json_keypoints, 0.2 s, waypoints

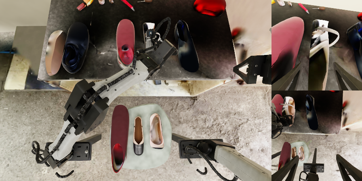R 275 -346 305, 42 4 -91, 4 -100 -2, 93. L 479 -80 68, 76 -1 -65, 7 -99 9, 78. Camera 135 2 638, 23 -1 -97, -2 -100 1
{"right": {"points": [224.7, -350.1, 413.4, 272.9, -289.3, 305.8, 277.7, -402.4, 303.6]}, "left": {"points": [388.0, -78.6, 145.8, 482.4, -128.4, 72.2, 475.8, -30.7, 63.3]}}

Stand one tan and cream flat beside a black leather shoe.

{"right": {"points": [223.2, -350.2, 412.9, 272.6, -289.1, 306.0, 276.3, -402.1, 303.0]}, "left": {"points": [396.3, -79.3, 136.6, 490.8, -131.8, 65.4, 485.6, -35.5, 53.8]}}
